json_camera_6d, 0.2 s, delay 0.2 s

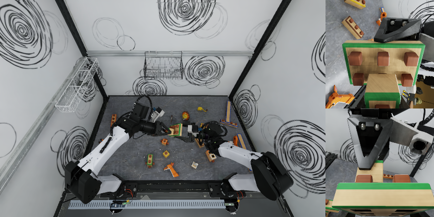R 81 121 727, -99 -12 6, 13 -93 33, 63. L 24 124 698, 86 30 41, 48 -24 -85, 32. Camera 886, 1 -64 -77
{"right": {"position": [0.081, 0.121, 0.727], "rotation": [-0.013, -0.336, -0.942, 0.130, -0.934, 0.332], "gripper": 0.063}, "left": {"position": [0.024, 0.124, 0.698], "rotation": [0.155, -0.925, 0.347, 0.478, -0.237, -0.845], "gripper": 0.032}}

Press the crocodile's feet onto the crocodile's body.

{"right": {"position": [0.081, 0.121, 0.727], "rotation": [-0.012, -0.336, -0.942, 0.129, -0.934, 0.332], "gripper": 0.050}, "left": {"position": [0.028, 0.125, 0.699], "rotation": [0.164, -0.926, 0.341, 0.472, -0.230, -0.851], "gripper": 0.018}}
